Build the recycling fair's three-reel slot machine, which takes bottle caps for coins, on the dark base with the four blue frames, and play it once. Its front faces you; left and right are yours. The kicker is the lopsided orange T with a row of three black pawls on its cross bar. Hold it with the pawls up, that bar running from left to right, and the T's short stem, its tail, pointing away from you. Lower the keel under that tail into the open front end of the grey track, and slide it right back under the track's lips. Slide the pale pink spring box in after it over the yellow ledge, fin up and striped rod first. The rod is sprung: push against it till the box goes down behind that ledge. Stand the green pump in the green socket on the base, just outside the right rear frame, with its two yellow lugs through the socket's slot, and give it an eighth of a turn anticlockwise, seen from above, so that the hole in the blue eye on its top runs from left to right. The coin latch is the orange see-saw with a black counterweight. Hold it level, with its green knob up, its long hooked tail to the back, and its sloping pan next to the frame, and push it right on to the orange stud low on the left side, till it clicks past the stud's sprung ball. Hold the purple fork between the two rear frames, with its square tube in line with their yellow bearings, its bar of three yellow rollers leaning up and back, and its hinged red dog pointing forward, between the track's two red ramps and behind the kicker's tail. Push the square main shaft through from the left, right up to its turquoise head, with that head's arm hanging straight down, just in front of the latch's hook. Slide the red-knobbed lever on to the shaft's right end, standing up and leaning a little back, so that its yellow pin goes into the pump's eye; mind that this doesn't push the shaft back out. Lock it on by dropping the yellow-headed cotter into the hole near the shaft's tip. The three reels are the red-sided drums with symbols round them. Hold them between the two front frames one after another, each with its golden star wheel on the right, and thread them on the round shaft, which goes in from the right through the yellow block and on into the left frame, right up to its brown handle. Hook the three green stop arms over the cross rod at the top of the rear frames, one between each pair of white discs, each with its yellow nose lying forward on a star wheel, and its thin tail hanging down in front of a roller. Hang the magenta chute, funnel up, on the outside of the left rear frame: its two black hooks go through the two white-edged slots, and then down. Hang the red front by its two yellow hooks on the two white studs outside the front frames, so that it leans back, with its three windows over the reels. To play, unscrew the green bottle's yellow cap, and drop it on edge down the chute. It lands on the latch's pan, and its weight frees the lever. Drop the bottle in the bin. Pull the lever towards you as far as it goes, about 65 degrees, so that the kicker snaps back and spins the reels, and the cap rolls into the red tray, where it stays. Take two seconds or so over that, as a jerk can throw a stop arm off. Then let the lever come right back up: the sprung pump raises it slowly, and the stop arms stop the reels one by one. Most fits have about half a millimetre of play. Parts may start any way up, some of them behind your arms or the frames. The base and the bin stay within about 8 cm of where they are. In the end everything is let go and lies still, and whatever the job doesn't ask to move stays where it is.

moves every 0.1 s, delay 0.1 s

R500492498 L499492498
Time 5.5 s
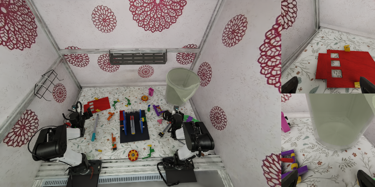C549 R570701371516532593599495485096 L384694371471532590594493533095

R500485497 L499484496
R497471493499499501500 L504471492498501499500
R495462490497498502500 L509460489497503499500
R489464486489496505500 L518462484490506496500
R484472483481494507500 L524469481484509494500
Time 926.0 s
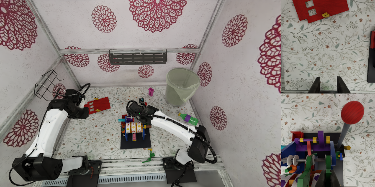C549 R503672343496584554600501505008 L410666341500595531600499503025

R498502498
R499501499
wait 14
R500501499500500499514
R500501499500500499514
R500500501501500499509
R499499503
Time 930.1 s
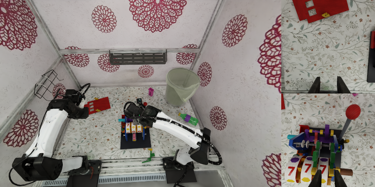C549 R502662333493584553598497519022 L410666341500595531600499503025

R508504464491474491500
R508512462490473490500
R508518462490472490500
R507519462490472490500
R506520462490472491505
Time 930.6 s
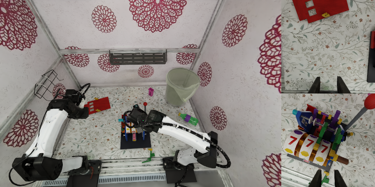C549 R504663324487588546588489546022 L410666341500595531600499503025

R505521462490472491505
R505524462490472491500
R505524463490472492500
R504525463490472492500
R503524464490472493500
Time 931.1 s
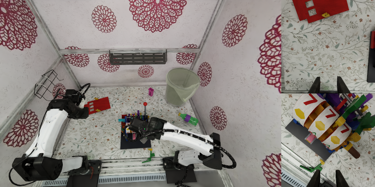C549 R506672312486593534566483574026 L410666341500595531600499503025

R502526464490472494500
R502527464490473494500
R502529464490473494500
R502530464490473494500
R502533464490473494500
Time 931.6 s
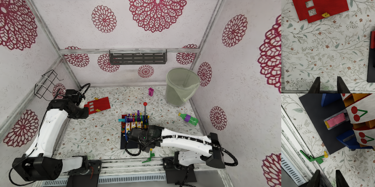C549 R508683300488597521532484593026 L410666341500595531600499503025

R503535464490473494500
R502524473491481496500
R501526475491482496500
R501528475492483496500
R504532474492483494500
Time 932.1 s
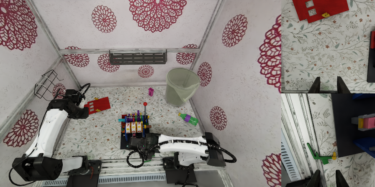C549 R508693293490598514507487599026 L410666341500595531600499503025

R505529476492486494500
R503522481492489496500
R503519483492491497500
R504517484493492497500
R505515484493493496500
